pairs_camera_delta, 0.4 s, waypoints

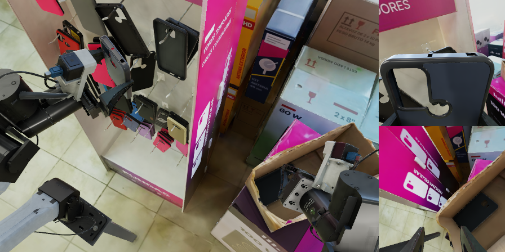R 215 97 579, -8 -41 91, 90 36 24, 43. L -138 -108 536, 78 -55 28, 60 80 -8, 75. Camera 809, 0 -44 -90

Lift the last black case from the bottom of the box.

R: position x=+31 y=+6 z=+20 rotation rx=-15.1 ry=+7.1 rz=+16.0 grip=+1 | L: position x=-50 y=-45 z=+31 rotation rx=+3.2 ry=-11.0 rz=-18.1 grip=-14
